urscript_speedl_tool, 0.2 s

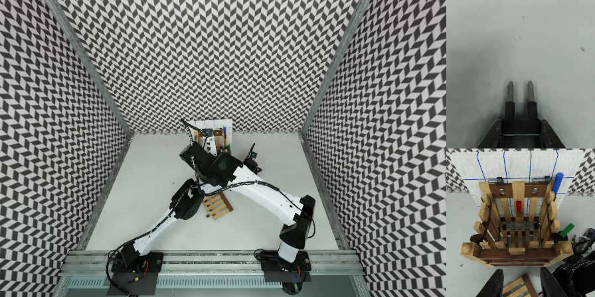R -54 559 434, -3 55 84, 100 -2 5, 33. L 154 874 577, 39 56 73, 88 1 -48, 33. Camera 887, -1 77 63, 100 1 0

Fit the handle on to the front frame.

speedl(in_tool([0.000, 0.000, 0.000, 0.00, 0.00, 0.00]), a=5) # right
rq_move(167) # right
speedl(in_tool([0.077, 0.007, -0.097, 0.16, -0.05, -0.03]), a=5) # left
rq_move(255) # left
